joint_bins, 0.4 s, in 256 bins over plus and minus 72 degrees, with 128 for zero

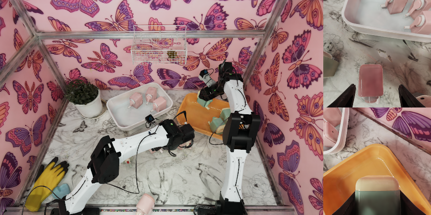R joints -4 132 129 -60 -21 -33, 551 -286 163, 45 34 -82, 57 -82 -3, 55. L joints -61 134 122 -83 -43 -101, 316 -22 125, 58 38 -72, 60 -79 7, 67. Camera -132 -60 879, 64 1 -77, 0 -100 -1

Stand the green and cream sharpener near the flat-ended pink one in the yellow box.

128 128 129 128 128 128 42 128 128 128 129 128 128 184
